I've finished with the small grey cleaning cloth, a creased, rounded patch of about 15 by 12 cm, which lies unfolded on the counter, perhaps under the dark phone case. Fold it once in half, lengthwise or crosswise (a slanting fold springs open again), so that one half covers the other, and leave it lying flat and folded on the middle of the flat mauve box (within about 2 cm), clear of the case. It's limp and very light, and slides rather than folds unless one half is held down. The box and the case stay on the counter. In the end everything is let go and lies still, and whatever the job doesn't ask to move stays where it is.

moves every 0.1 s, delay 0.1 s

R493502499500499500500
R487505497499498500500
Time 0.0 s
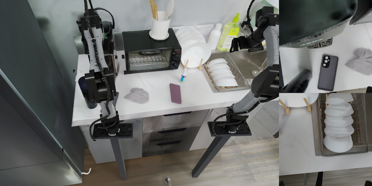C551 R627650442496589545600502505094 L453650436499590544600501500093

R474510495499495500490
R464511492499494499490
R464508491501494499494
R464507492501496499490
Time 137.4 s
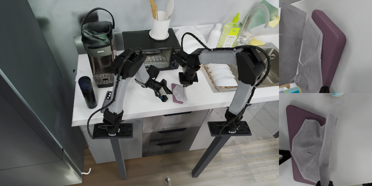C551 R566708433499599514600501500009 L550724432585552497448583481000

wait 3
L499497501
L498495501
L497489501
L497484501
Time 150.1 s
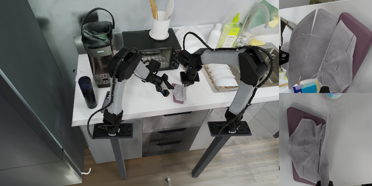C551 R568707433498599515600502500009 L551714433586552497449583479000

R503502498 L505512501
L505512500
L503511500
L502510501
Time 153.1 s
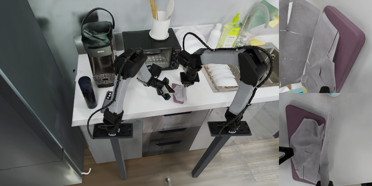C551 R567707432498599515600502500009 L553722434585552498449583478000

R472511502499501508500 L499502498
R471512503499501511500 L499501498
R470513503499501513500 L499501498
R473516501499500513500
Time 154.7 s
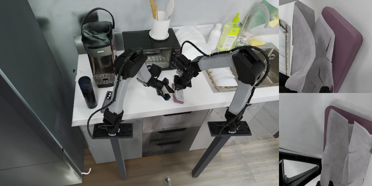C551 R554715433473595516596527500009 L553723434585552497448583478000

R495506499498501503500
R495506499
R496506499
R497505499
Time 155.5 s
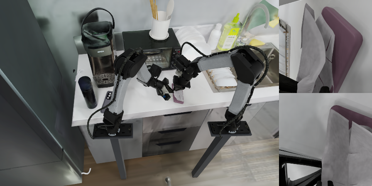C551 R552717433470594514595531499009 L553723434585552497448583478000

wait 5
R503500499500499497514
R505500499500499496507
R505499499500500496510
R502497501
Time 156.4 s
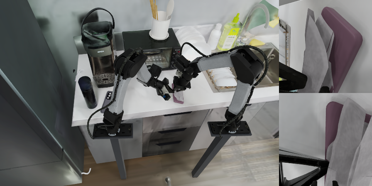C551 R553717432472595513596529499019 L553723433585552497448583478000

R500496503
R499496505
R499496506
R499496506
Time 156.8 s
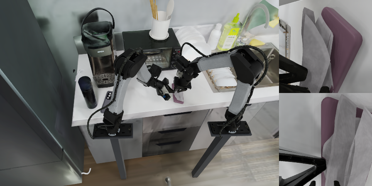C551 R554718432473596512596527498022 L553723433585552497448583478000

R498495505
R498496504
R498497502
hold
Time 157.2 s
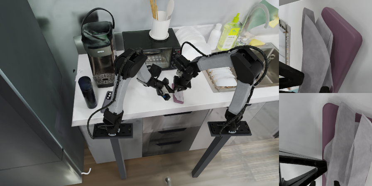C551 R554717433473595514596527498022 L553723433585553497448583478000

hold
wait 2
L500497500
L499493500
L499489501
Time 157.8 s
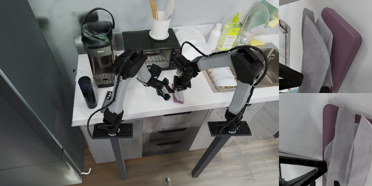C551 R554717433474595514596527498022 L553723433585553497448582477000

L500486502
R500498500500499497500 L497484503500499498500
R501495501500499493500 L494484504500498497500
R503494501500499486500 L484480505497496496500
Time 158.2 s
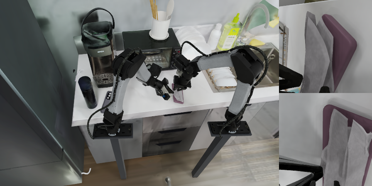C551 R554716433474596514596526498022 L551721431583555495446580475000

R507496498499499479500 L474476507493494495500
R510500495499500481500 L481477507494495495500
R514504493498501484500 L483477505493496494500
R516505493498502487500 L485479501493497494500
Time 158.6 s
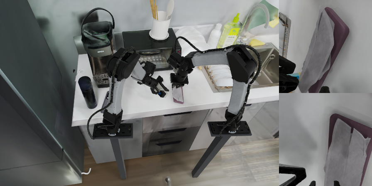C551 R552713435486598516599514501022 L544718433584555498448579467000

R513505495498502489500 L483480500492497495500
R508504496499502492500 L485480503493497495500
R506503496499501493500 L489481502495498495500
R505503496499501494500 L493485501496499495500
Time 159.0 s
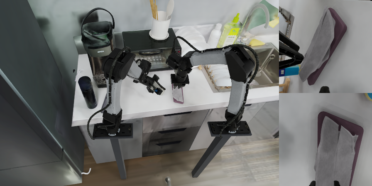C551 R555713435495599515600505501022 L538715433584554498450576458000

R504503496499501496500 L495486501497499495500
R503503496499502497500 L496486502497499495500
R503504496499502498500 L495485503498499495500
R503503497 L495484504498499495500
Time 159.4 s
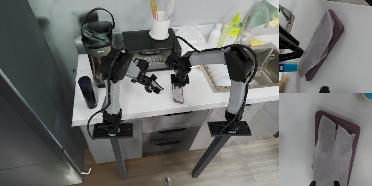C551 R555713434497599515600503500022 L535713432585553497452574454000

R502503498 L495484504498499495500
R502503498 L497486504499500495500
R501502498 L500487504500500495500
R501502499 L502487504501501495500
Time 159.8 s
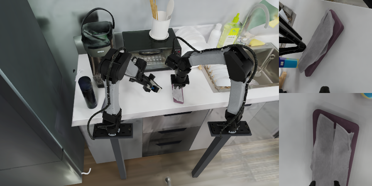C551 R556714434498599514600502499022 L532712432585553497453572450000

R501502499 L503487505502501495500
R501501499 L503487505503501495500
L503487506503501495500
R501501499 L503488506503501496500
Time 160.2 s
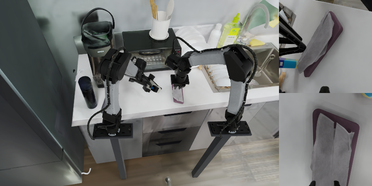C551 R556714434499599514600502499022 L532712432585552496453572449000

L503491506503500497500
L503493506503500498500
L502495505
L501497503
